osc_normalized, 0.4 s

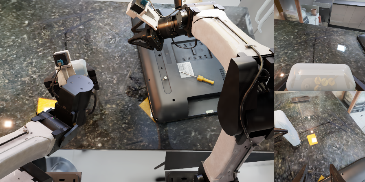R 419 -26 167, 17 80 -57, 97 -22 -2, 42. L 321 155 125, 90 20 -38, 23 -97 2, 89. Camera 3 -6 716, 39 -5 -92, -1 -100 5

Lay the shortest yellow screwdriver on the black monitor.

[0.000, 0.000, 0.000, 0.000, 0.000, 0.000, 0.09, 0.011, -0.008, 0.034, -0.014, -0.033, 0.004, -1.00]
